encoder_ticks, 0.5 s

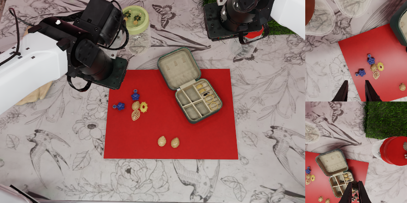R joints 29 107 100 -61 6 18, 391 -108 188, 37 9 -93, 19 -98 -2, 12. L joints -29 96 70 -49 -3 -9, 319 140 109, 25 -9 -96, -33 -94 0, 27. Camera -1 4 720, 39 6 -92, 2 -100 -6
2373,3270,3187,1352,2122,2254,12,1718,3139,2848,1491,2018,1948,27

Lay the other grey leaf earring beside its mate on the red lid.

2217,3392,3317,1315,2021,1998,10,1553,3086,2602,1722,1932,1717,27
